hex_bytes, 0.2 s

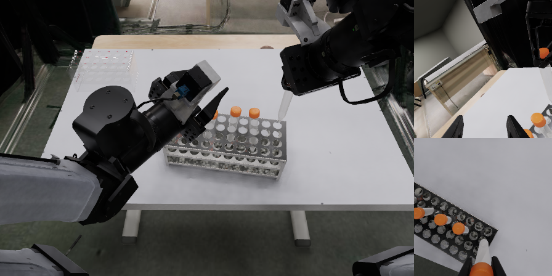R 140 333 357, -19 86 48, 93 1 36, 20. L 8 332 353, 69 -6 72, 66 47 -59, 45. Camera 549, 0 81 59, 100 0 0

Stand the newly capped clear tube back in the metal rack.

7FE8058047FF80B7F8E738077FC7FF80080080086D
